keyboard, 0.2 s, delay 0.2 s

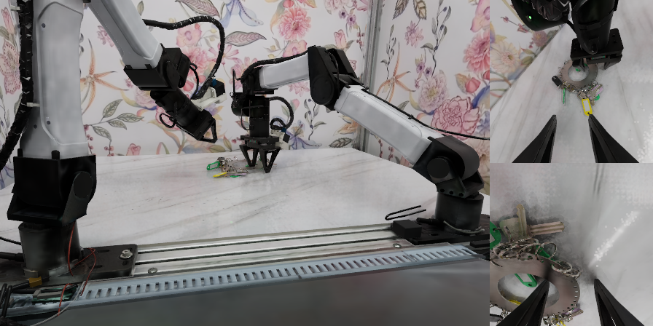R 43 215 879, 1 100 -1, 64 -2 -77, 62. L -98 113 802, 41 61 68, 69 28 -67, 45. Camera 230, 0 23 97, 100 0 0

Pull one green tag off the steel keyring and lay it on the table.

R> x1 L> x2
